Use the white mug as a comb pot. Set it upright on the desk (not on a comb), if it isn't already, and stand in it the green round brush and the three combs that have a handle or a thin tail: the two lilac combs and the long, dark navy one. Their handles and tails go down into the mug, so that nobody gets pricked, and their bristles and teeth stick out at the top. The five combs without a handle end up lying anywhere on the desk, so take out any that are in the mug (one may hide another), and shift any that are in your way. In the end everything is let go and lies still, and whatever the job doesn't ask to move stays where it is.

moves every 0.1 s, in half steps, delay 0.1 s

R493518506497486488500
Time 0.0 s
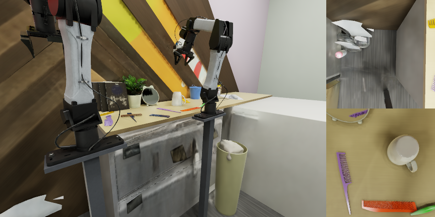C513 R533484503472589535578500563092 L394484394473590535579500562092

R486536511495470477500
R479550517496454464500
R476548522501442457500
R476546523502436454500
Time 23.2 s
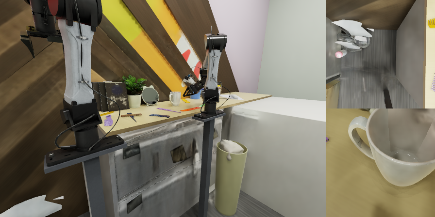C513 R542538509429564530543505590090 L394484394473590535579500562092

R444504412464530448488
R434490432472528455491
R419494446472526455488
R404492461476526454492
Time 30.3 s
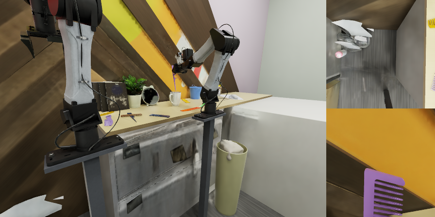C513 R524492537457517589590501544029 L394484394473590535579500562092

R503478497506498501490
R502480498
R502482498
R502486500
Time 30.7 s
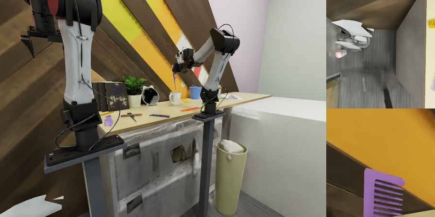C513 R524491536456516588590501544029 L394484394473590535579500562092

R502490500
R500492500
R500494502
R500496502
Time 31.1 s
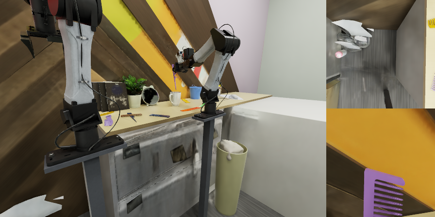C513 R524490536456515588589500545029 L394484394473590535579500562092

R500494502
R500494502
R500494502
R498496500
R498496500
R498496500
R498496500
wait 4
R498534502
R497568507
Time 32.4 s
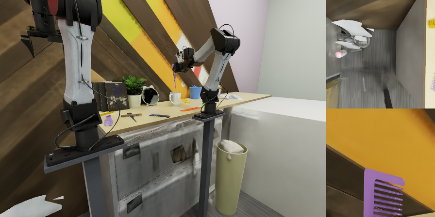C513 R524489537456513589590500545029 L394484394473590535579500562092

R498616502491500498490
R501662496480500492490
R504652491482500492490
R505636487484500493490
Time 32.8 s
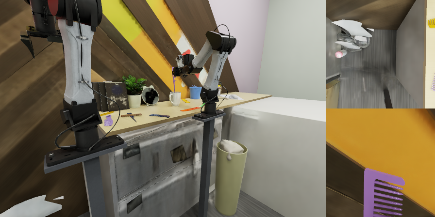C513 R524497538456507589590500545029 L394484394473590535579500562092

R507628486484500493490
R507624484484500493490
R507598484484500493522
R507574486484500493522
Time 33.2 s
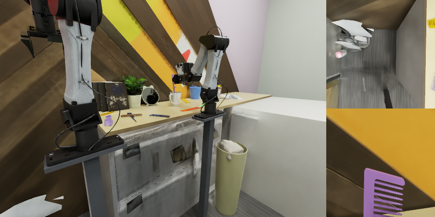C513 R524510537456508589590500545030 L394484394473590535579500562092

R505548487489500496518
R505544487489500496500
R505548487487500495500
R505548487487500495500
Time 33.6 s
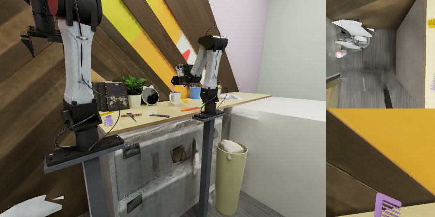C513 R524512537456509589590500545050 L394484394473590535579500562092

R504540491489500496500
R503528493493500497500
R501514496
R502504498
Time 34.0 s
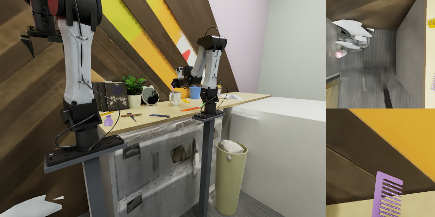C513 R525518536456514589590500545050 L394484394473590535579500562092

hold
hold
R488484464500492492500
R474470426501482484500
R447458397504468472500
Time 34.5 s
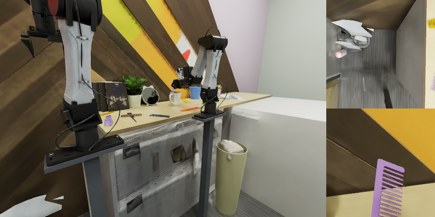C513 R525520532455521587589500546050 L394484394473590535579500562092

R424454392507458466500
R410478395501452459500
R402480405501450459500
R398482416499450459505
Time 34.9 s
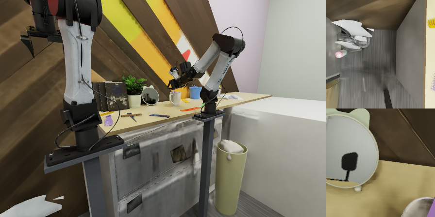C513 R513523512441540570573488568050 L394484394473590535579500562092

R398496418495450456505
R401508419492450455506
R403510419491450457500
R400506415489448459505
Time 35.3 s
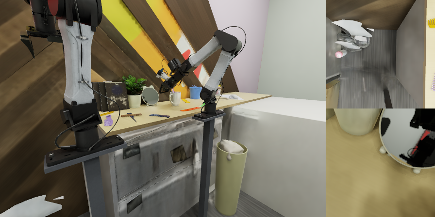C513 R498530494439566544543481588056 L394484394473590535579500562092

R397502410488446462500
R393506404488446464506
R395510400486446464505
R400518397484448465505
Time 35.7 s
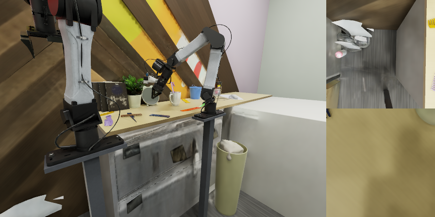C513 R485536477453586519510484598063 L394484394473590535579500562092

R404524394482448465500
R417524407483456471500
R427522419485464477500
R449506452490478490500
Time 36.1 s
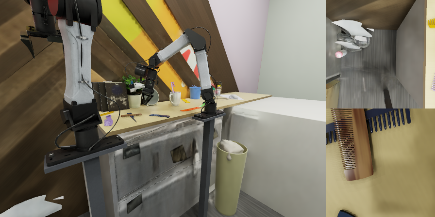C513 R474544461475597499483496598066 L394484394473590535579500562092

R464492475494488501500
R477482489497492507500
R480482492497494507500
R480482492497494507500
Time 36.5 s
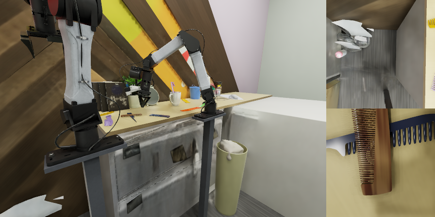C513 R471546458480598495477500597066 L394484394473590535579500562092

R480482492497496507500
R484486493499496504500
R492494493
R497498495
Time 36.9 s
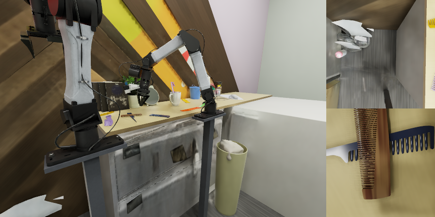C513 R468544457477597494476500597066 L394484394473590535579500562092

R500502498
hold
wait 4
R494538493500496500500
R489578486500492498500
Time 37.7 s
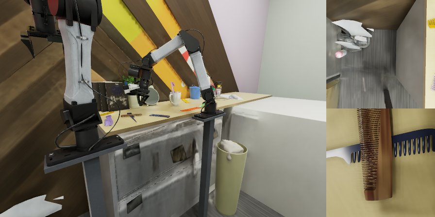C513 R468544457477597494475500597066 L394484394473590535579500562092

R499600486499494494500
R526608486497496488500
R529576492498498490500
R523548495499500494500
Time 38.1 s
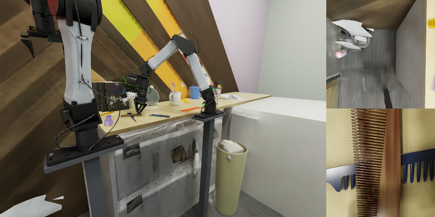C513 R465557455477597493472500596066 L394484394473590535579500562092

R508524498
R500516500500500500500
R502514500
R502514500
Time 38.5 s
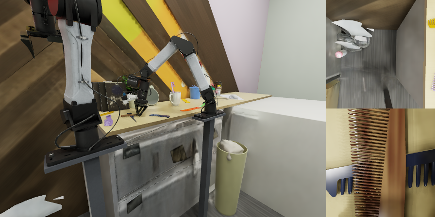C513 R465558455477597493472500596066 L394484394473590535579500562092

R504516499
R504514499
R504514499
R504516499
R506514499
R510516500
R510514500
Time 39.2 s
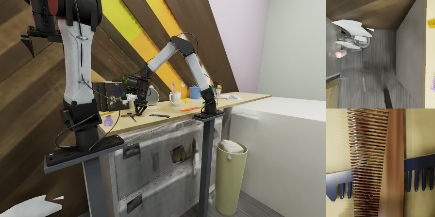C513 R464558455476597493472500596066 L394484394473590535579500562092

R510514500
R510514500
R510514500
R510514500
R510514500501500496460
R510514500501500496460
R515514501501500494460
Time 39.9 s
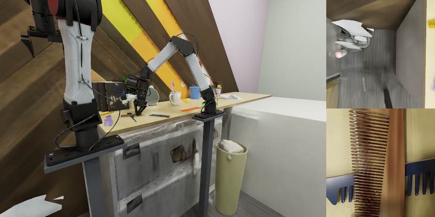C513 R463558455474596492471500596041 L394484394473590535579500562092

R517508503503502493466
R517508503503502493466
R517508503501500494466
R510454508502504500490
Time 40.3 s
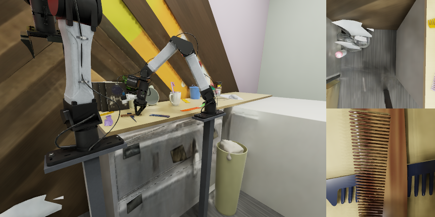C513 R463558455474596492471500596034 L394484394473590535579500562092

R503398516503506503490
R548386541505524505490
R576378568507540515490
R606388586508554517490
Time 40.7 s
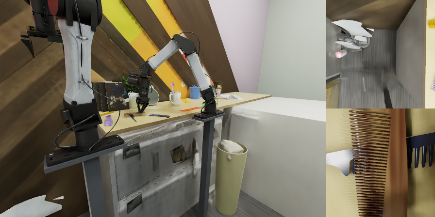C513 R470553455480598492474502597034 L394484394473590535579500562092

R623416594506562511490
R616460592503562505490
R609492587502560502490
R587514571502550500490
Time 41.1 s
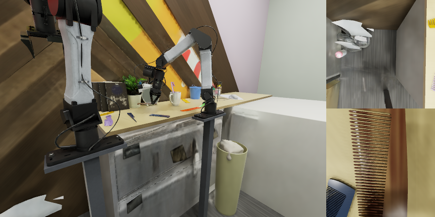C513 R489545469476597500502500600034 L394484394473590535579500562092

R565522556502540498490
R536502533502524502490
R515486523503516505490
R502478518504510507490
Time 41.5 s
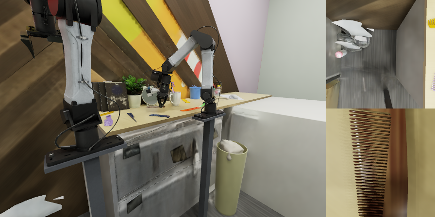C513 R500551475482598502519501598034 L394484394473590535579500562092

R501476516506510507490
R501476516506510507490
R501476514506508507490
R501476512504508507490
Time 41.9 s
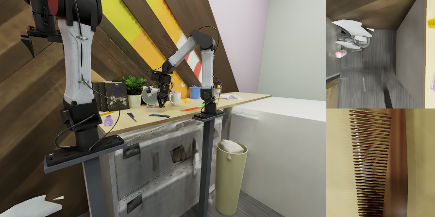C513 R500551475481598503520501598034 L394484394473590535579500562092

R500480508503504505490
R501490504
hold
hold
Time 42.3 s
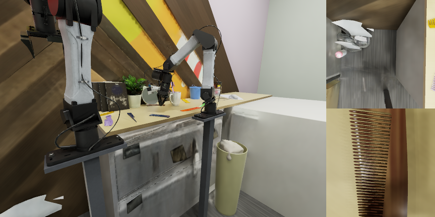C513 R499548477478597505523500597034 L394484394473590535579500562092

hold
R504530499499500496490
R505562497497500495490
R509572496496500493490
R514572491494500489490
R507538496497500497522
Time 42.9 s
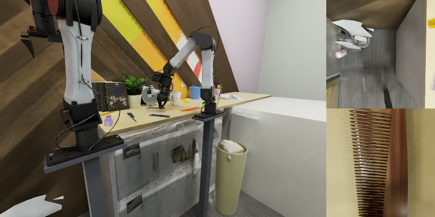C513 R500555477478597505523500597034 L394484394473590535579500562092

R498510500500500502522
R498502500500500502519
hold
hold
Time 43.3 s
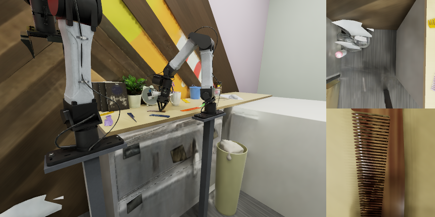C513 R500557477479598505523500597055 L394484394473590535579500562092

hold
R490460502
R482418504501500504500
R446412477503512505500
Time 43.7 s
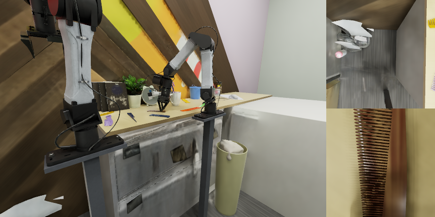C513 R502555476481598503523501597055 L394484394473590535579500562092

R408426452506524507500
R396458424502540500500
R395480420501552496500
R389496430505566493500
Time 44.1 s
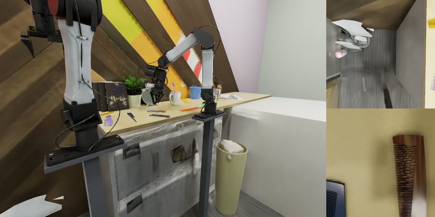C513 R489544467480598507531500595055 L394484394473590535579500562092

R383500433507574492500
R378502448505582497500
R377506461504586499500
R391504480498586502500
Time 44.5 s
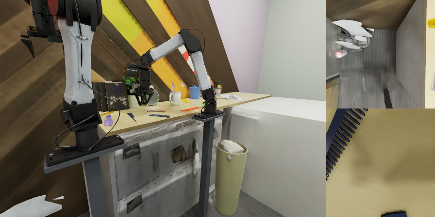C513 R471543456490599513560495580055 L394484394473590535579500562092

R402504490497584505500
R426500498497574505500
R441502500497562507500
R463506500499540504500
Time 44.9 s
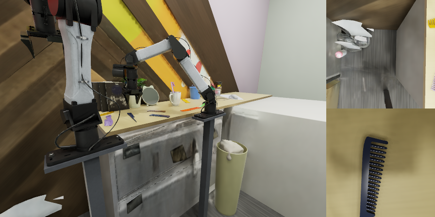C513 R456542455494599514587498550055 L394484394473590535579500562092

R481510498500524502500
R491514496502510498500
R493516495
R493516497
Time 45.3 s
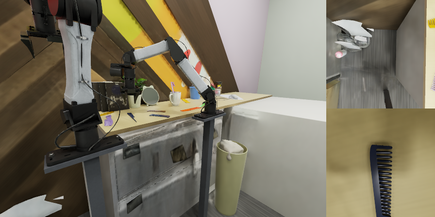C513 R454541455494599514593500538055 L394484394473590535579500562092

R493516497
R495514497
R497506497
R497500497
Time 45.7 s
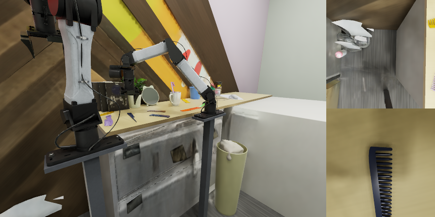C513 R453543455496599515593499537055 L394484394473590535579500562092

R497498497
R499500496
hold
hold
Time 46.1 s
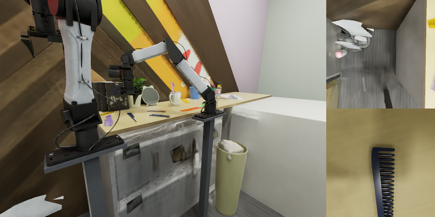C513 R453543455495599515593499538055 L394484394473590535579500562092

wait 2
R508544509500500498500
R516586519499502496500
R527604519498500492500
R530596514500500490500
R514556509
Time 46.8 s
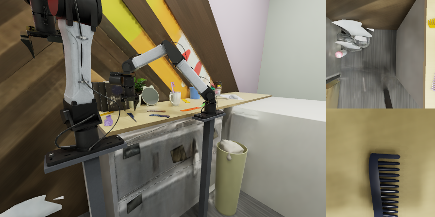C513 R453554455495599516593499538055 L394484394473590535579500562092

R501526504500500498500
R497510505
R497506507
R498506509
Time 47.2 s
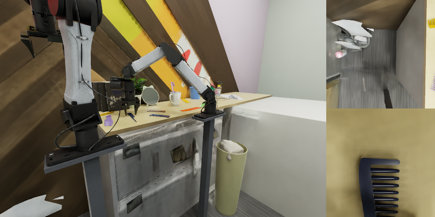C513 R454558455497599515593497538055 L394484394473590535579500562092

R498506509
R498506509
R498506509
R499506506
R505504505
R505504505
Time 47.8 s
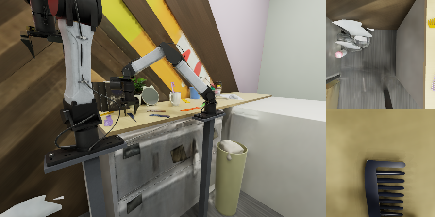C513 R453558455495599516593498538055 L394484394473590535579500562092

R505504503
R505504503
R505504503
R505504503
R505504503
R505504503
R505504503
R505504503500502500460
R505504503500502500460
R511504504499502496465
